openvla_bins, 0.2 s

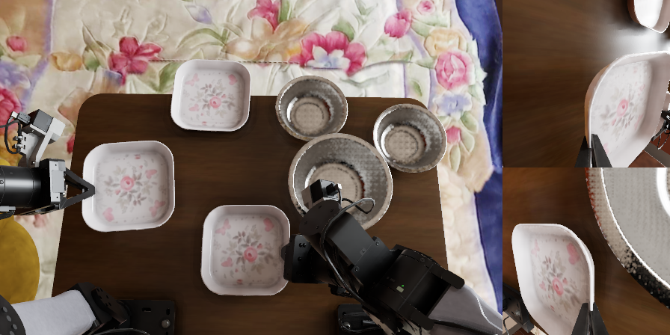R 59 136 662, -48 5 87, 87 15 47, 2. L -261 36 654, 56 8 82, 82 -21 -54, 2. Camera 719, -1 -28 -96

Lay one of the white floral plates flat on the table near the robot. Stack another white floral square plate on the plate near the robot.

128 128 129 128 127 128 0 146 135 125 129 126 131 0
